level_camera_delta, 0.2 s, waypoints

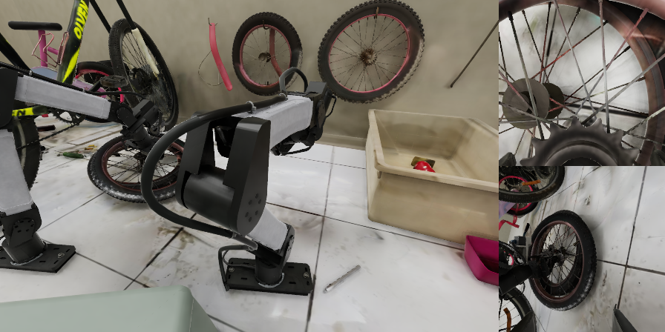R 30 223 583, -55 39 74, 57 82 -1, 51. L -391 356 771, -13 76 63, 92 34 -22, 92. Camera 494, 0 48 88, 100 1 0

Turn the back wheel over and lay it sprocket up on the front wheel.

R501500499501500500501 L492417438500500501501
